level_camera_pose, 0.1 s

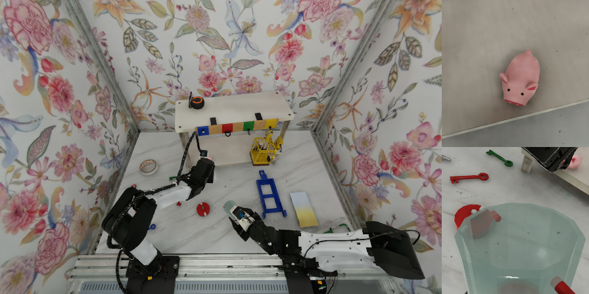R 51 752 274, -59 39 71, 69 -21 69, 52. L -87 777 501, 6 63 78, 99 3 -11, 57. Camera 878, -1 77 64, 100 1 0
R513688318441539571569479569052 L478694375506563578599503489057

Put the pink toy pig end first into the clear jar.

R513688318441539570569479569011 L480690377508558581599500489057
